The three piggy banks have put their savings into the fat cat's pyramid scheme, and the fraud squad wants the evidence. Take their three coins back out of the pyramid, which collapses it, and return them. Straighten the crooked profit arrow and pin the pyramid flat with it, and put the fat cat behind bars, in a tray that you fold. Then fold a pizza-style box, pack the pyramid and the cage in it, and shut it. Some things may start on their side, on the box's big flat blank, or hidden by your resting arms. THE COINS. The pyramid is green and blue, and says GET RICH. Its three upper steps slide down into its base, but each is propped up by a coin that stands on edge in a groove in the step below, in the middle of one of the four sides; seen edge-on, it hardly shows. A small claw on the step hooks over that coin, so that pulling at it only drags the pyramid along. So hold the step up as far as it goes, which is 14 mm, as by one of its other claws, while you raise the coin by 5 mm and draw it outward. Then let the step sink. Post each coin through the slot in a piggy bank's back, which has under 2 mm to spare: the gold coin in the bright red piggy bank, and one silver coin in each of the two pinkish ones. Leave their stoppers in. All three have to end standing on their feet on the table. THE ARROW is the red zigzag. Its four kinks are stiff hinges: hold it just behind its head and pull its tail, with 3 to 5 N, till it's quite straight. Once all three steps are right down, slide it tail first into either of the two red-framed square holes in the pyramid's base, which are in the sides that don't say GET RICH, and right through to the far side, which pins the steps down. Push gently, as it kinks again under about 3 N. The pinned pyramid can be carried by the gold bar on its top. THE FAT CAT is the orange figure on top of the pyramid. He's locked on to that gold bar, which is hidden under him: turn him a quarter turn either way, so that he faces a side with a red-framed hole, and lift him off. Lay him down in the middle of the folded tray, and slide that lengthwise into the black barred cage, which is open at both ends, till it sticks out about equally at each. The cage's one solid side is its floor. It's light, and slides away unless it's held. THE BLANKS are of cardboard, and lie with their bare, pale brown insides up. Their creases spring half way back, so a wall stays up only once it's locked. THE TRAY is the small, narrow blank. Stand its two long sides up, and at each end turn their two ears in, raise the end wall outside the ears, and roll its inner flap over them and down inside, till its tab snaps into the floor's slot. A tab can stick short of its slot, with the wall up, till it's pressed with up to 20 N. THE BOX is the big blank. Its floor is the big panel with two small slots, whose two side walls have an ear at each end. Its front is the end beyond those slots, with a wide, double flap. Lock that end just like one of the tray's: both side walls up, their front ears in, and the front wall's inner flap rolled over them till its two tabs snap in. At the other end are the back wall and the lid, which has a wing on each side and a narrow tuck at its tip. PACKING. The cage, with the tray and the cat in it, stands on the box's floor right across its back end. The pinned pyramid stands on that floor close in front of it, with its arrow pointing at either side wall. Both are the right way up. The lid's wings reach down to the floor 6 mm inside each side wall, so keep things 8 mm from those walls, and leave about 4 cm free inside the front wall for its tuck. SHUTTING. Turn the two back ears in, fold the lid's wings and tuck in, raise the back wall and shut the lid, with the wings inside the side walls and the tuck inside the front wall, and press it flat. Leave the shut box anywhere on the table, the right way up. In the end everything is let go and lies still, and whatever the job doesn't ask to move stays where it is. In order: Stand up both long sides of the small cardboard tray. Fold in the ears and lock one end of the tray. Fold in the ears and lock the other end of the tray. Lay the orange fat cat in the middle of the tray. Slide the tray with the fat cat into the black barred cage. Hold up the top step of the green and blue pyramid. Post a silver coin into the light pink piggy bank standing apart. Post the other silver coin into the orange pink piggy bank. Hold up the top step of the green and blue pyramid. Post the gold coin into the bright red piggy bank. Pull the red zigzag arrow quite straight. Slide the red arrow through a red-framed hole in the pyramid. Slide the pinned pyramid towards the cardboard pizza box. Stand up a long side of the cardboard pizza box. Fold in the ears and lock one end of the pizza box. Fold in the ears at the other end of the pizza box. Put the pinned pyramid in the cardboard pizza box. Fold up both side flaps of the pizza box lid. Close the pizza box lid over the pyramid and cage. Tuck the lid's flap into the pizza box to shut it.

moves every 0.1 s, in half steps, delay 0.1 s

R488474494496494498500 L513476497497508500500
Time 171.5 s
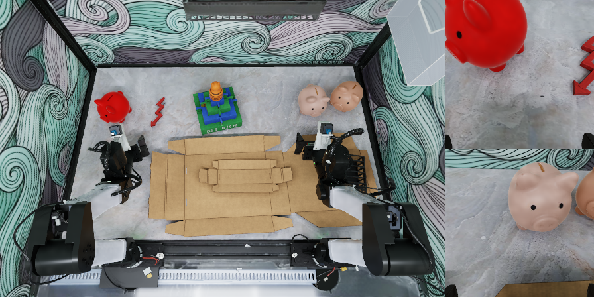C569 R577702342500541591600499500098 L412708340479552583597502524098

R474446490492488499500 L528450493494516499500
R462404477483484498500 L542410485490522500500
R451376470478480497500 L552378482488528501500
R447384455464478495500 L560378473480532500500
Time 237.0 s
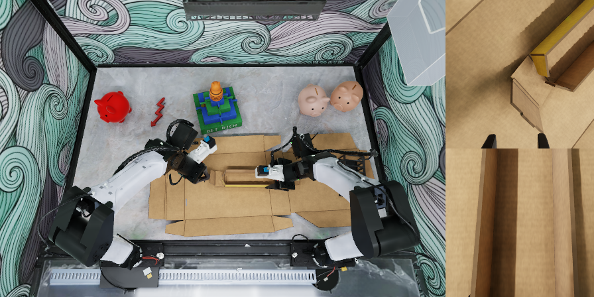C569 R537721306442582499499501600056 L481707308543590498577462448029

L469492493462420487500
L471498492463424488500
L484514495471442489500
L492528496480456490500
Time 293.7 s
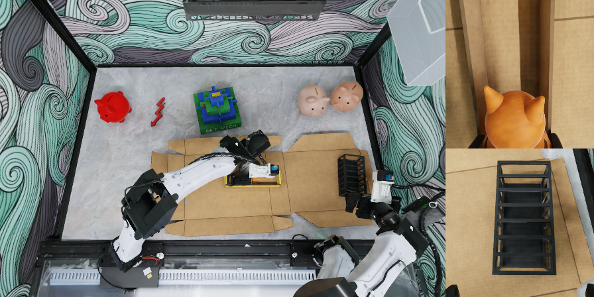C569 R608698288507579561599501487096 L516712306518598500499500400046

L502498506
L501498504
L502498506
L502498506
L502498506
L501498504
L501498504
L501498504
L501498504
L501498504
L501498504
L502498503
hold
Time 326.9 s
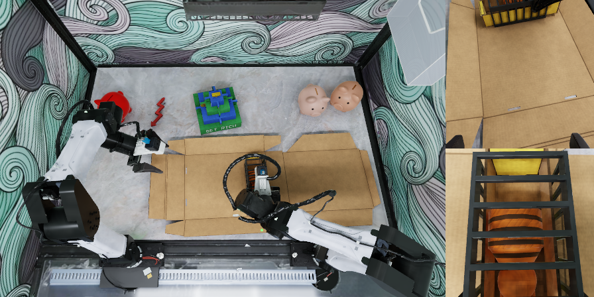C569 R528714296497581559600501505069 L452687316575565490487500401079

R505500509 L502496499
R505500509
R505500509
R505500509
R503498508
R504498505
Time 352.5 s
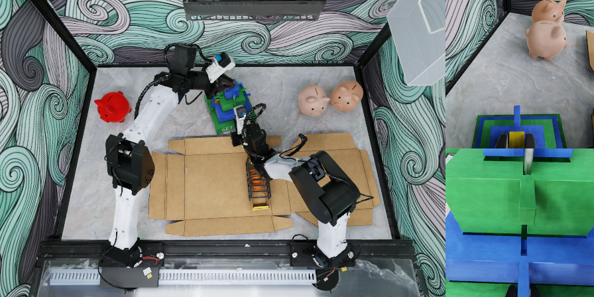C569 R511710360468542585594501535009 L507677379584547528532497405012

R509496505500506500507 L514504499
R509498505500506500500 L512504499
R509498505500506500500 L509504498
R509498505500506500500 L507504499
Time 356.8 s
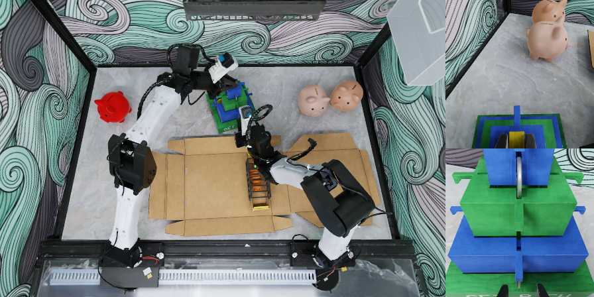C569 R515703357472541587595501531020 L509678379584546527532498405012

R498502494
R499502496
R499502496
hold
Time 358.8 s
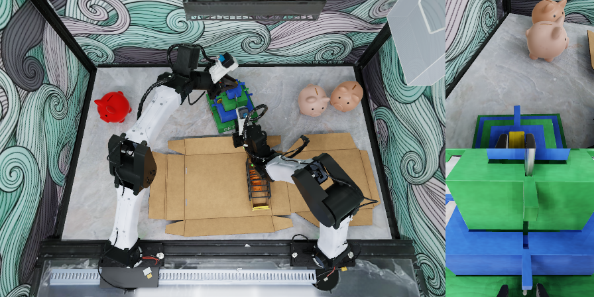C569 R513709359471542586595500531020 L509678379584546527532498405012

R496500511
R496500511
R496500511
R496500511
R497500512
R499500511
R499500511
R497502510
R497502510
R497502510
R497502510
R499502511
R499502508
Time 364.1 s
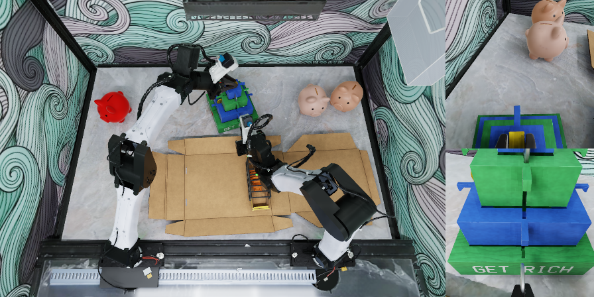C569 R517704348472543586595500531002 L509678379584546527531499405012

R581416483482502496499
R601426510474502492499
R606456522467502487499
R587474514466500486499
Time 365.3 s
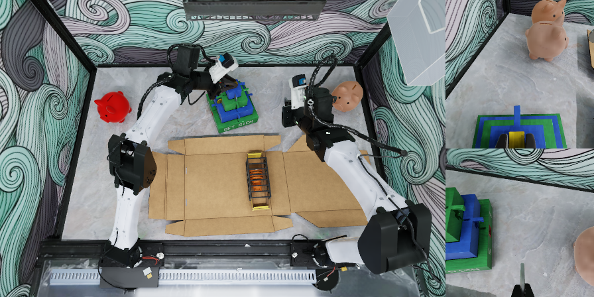C569 R554677360482563575598502522002 L509678379584546527531499405012

R552514495471498492499
R550514496472498494499
R556514500471498492499
R569508510469498493499
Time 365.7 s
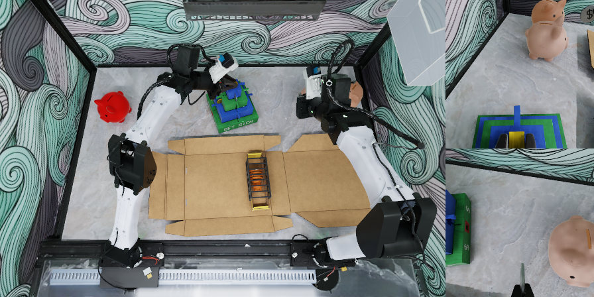C569 R563676363485571569598502520002 L509678379584546527531499405012

R561510503475500494499
R559514497474498495499
R558518496471496495499
R565514505468498495499
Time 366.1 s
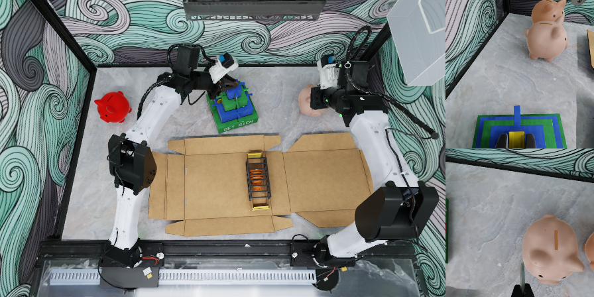C569 R575674368488576563599501517002 L509678379584546527531499405012

R553516497472498497499
R542532492473498498499
R527544492473496498499
R522544503476496498499
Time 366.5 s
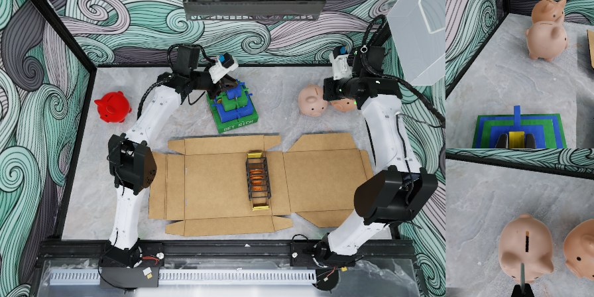C569 R584675372492581558599500515002 L509678379584546527531499405012

R513536497482496499499
R508534491486496501499
R501528492488498501499
R496530495491496502499
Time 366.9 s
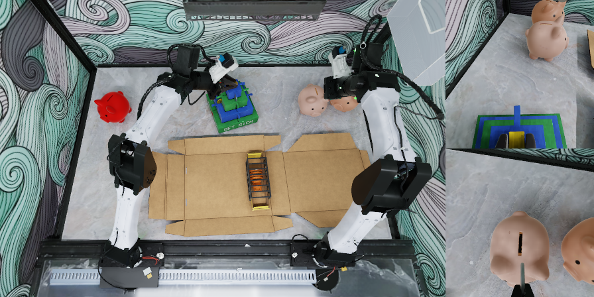C569 R586679374492584554599500515002 L509678379584546527531499405012

R494532499491496502499
R496530501493498501499
R494522499494498502499
R496522501
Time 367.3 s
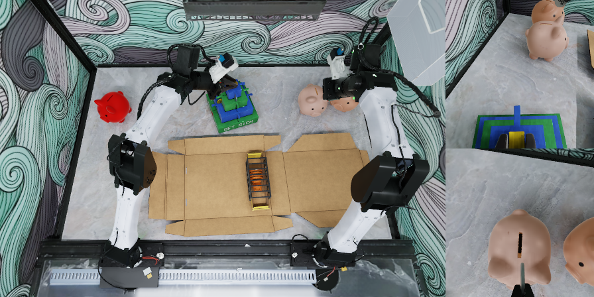C569 R586682375492585552599500516002 L509678379584546527531499405012

R496524501
R494524502496498501499
R494522499494498502499
R496518495493498501499
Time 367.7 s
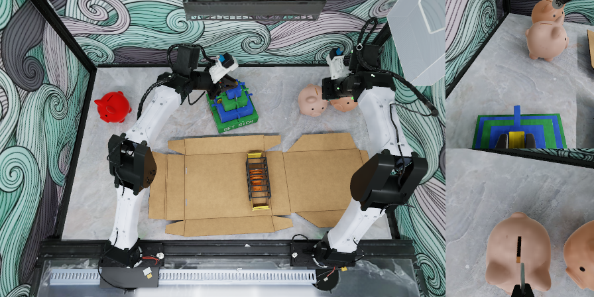C569 R586683376492584553599500516002 L509678379584546527531499405012

R497516492493498501499
R497514492494498502499
R497512492494498502499
R497510492
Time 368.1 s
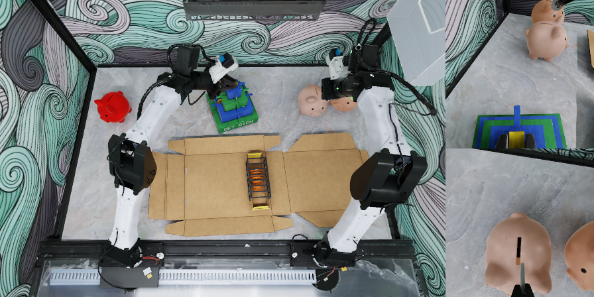C569 R586684376492585552599500516002 L509678379584546527531499405012

R495510494494498502499
R495510494494498502499
R494510492494498502499
R497510492
R497510492
R495510494
R494510492496498501499
R494510492
R497510492494498502499
R497512490494498502499
R497512490493498501499
R494512489493498501499
R494512489493498501499
R497512490493498501499
R497512490493498501499
R497512490493498501499
R497512490493498501499
R497512490493498501499
R497512490494498502499
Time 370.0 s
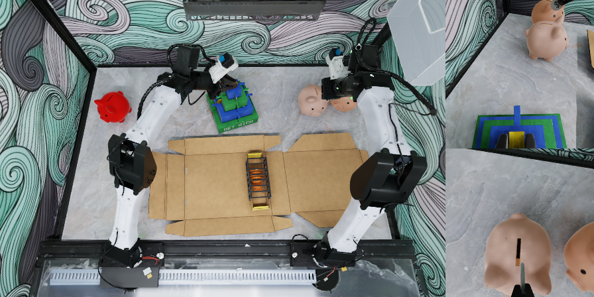C569 R586684376492585553599500516002 L509678379584546527531499405012

R497510492
R498506494
R496504495
R496504495
R495508504497504500499
R496512511499508498499
R495518514499510498499
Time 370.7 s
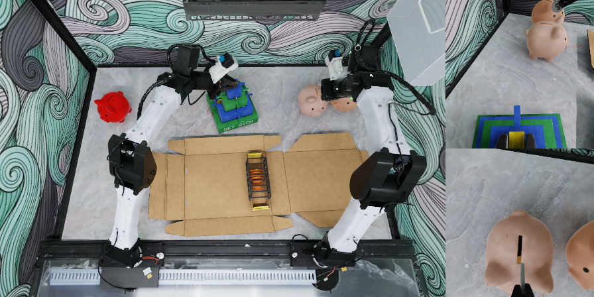C569 R586685376492586551599500515002 L509678379584546527531499405012

R493518513498508501499
R494514515501508502499
R495510516501508502499
R497504515503508500499
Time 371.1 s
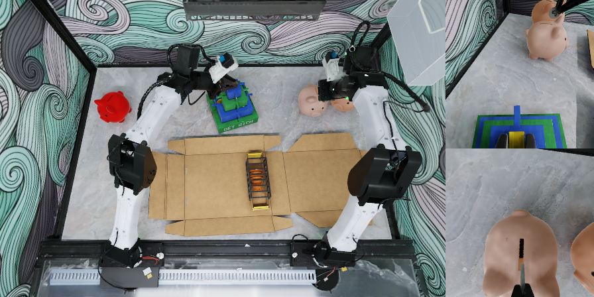C569 R586689377493587549599501513002 L509678379584546527531499405012

R495502516503506500499
R494502515504508499499
R495500514504506499499
R496498511504506499499
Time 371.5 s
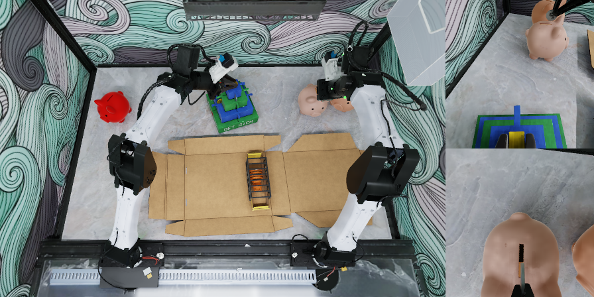C569 R585690379494586550599501512002 L509678379584546527531499405012

R498498507
R499500506
R498500504
R498500504
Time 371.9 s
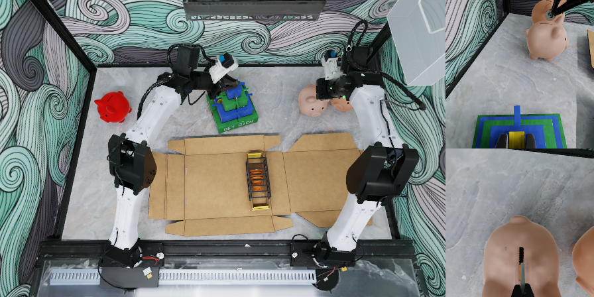C569 R585689379494586551599501511002 L509678379584546527531499405012

R498500504
R498502504
R498502504
R498500504
R498502504
R498502504
R498502504
R498502504
R498502504
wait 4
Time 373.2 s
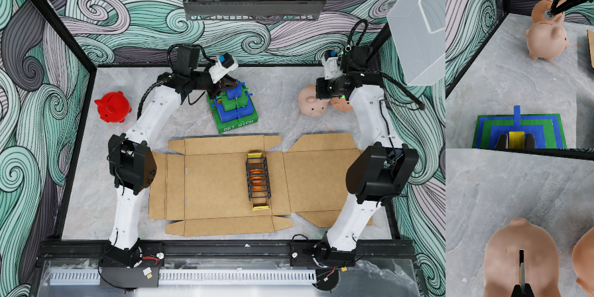C569 R585689380494586551600501510002 L509678379584546527531499405012

hold
hold
hold
R500514497
R499524496498500501499
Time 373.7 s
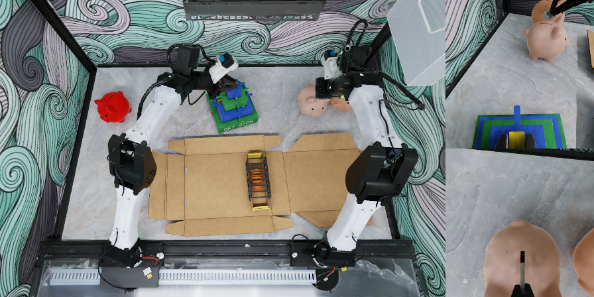C569 R585689380494585552600501510002 L509678379584546527531499405012

R499532496
R499524496496500501499
R500518500
R500518503
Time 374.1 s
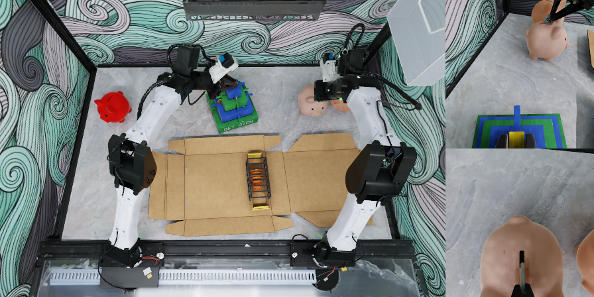C569 R585694379495586550600501509002 L509678379584546527531499405012

R500520503
R500518500
R500510500500500500499
R498502501
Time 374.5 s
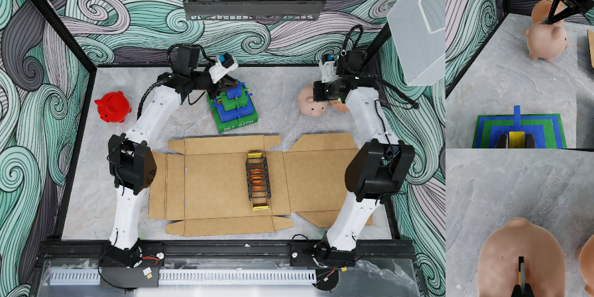C569 R585695380495586551600501509002 L509678379584546527531499405012

hold
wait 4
R500500500500498500514
R500500500500498500507
hold
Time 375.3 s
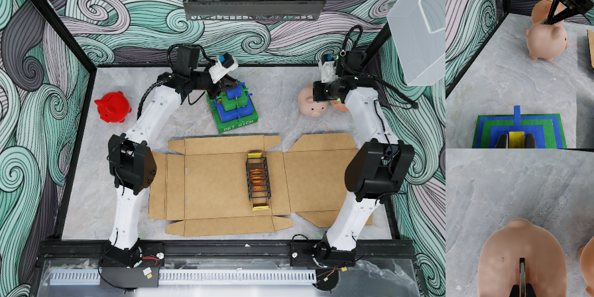C569 R585695380495586551600501509010 L509678379584546527531499405012

hold
hold
hold
hold
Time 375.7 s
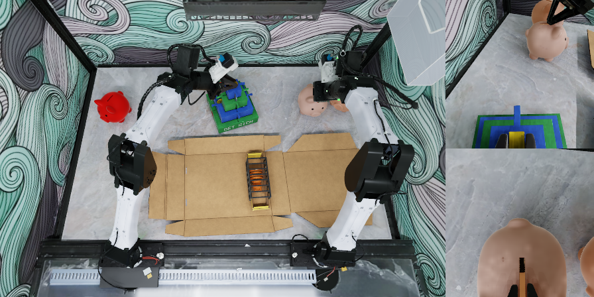C569 R585695380495586551600501510006 L509678379584546527531499405012

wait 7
R502460486
R502422473
R479404466508498501505
R454390460520496502505
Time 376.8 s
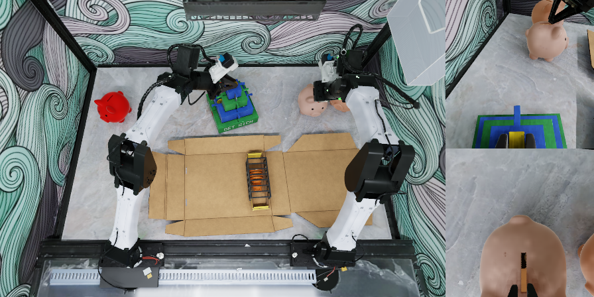C569 R585692379494587549599501510008 L509678379584546527531499405012

R432406454526496505507
R411428458529494505500
R405452470529496508500
R436466486525500506500
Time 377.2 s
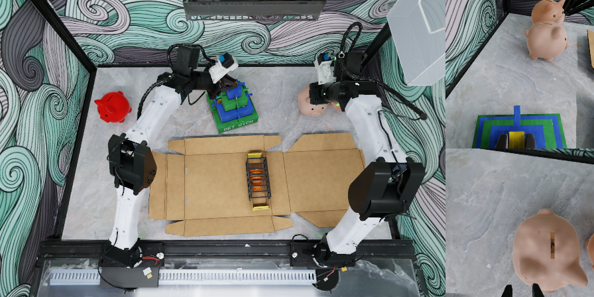C569 R572683371490582556599501516014 L509678379584546527531499405012

R444464490526502508500
R443456489531502507500
R430450478533502507500
R441446485529502505500
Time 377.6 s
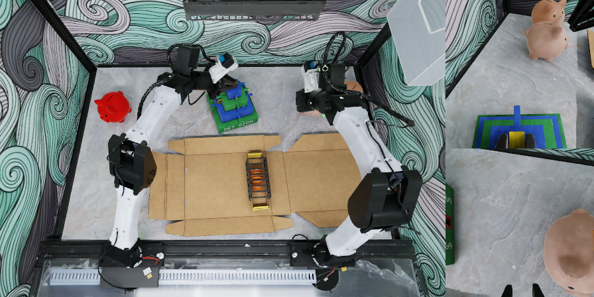C569 R562685367486578561598502520014 L509678379584546527531499405012

R440444488531502507506
R443448489532504508506
R434456478532504508500
R446456483528504506500
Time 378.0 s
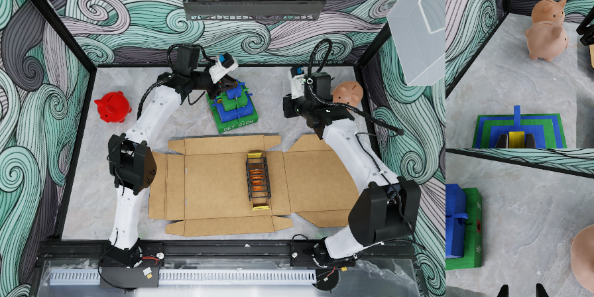C569 R550683364482571568597502524020 L509678379584546527531499405012

R443448486530504509500
R445446487533504510500
R434448480533504510500
R445450485529504508500
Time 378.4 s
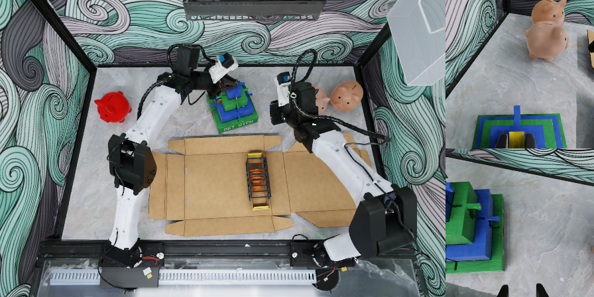C569 R539681360478565573596501528020 L509678379584546527531499405012

R445446485530504509500
R448446482531506511500
R439446477533506513500
R450446481530506512500
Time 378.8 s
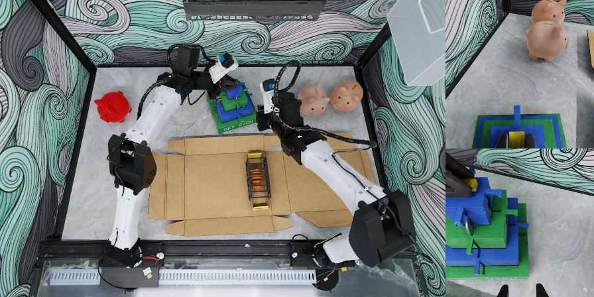C569 R527680356474557578595500531020 L509678379584546527531499405012

R449450489530506512500
R449454494531506514500
R460458498528508513500
R467480513521506511500
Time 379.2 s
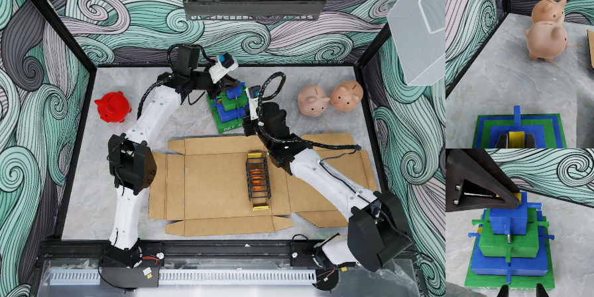C569 R516676354470548583594499534020 L509678379584546527531499405012

R483500531515510509500
R492516539511510507500
R498502530508508507500
R498482530512508509500
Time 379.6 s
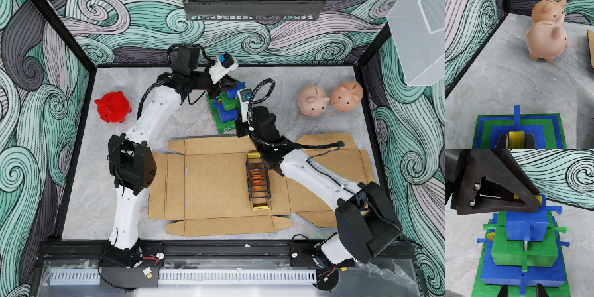C569 R513683357471548583594498534020 L509678379584546527531499405012

R498468530513508510500
R497470532513508510500
R501480530512508509500
R504484528509508508500
